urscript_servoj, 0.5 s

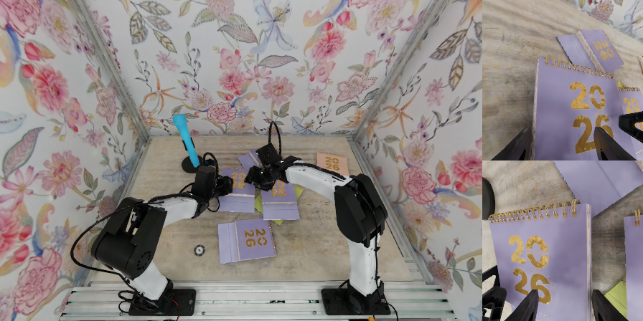R joints 33 120 91 -30 -13 48, 409 13 78, 28 46 -84, -11 -85 -51, 52. L joints -21 98 45 16 6 -31, 408 124 83, 70 -39 -59, -10 -88 46, 60. Camera -61 60 798, 64 0 -77, 0 -100 0
servoj([0.5822, 2.1006, 1.5826, -0.5260, -0.2318, 0.8360]) # right
rq_move(113) # right
servoj([-0.3670, 1.7088, 0.7813, 0.2877, 0.1082, -0.5349]) # left
rq_move(90) # left

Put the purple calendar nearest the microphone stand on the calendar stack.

servoj([0.5041, 1.9947, 1.5435, -0.6045, -0.3741, 0.7138]) # right
rq_move(114) # right
servoj([-0.5066, 1.7081, 0.9056, 0.1988, -0.0028, -0.6522]) # left
rq_move(92) # left
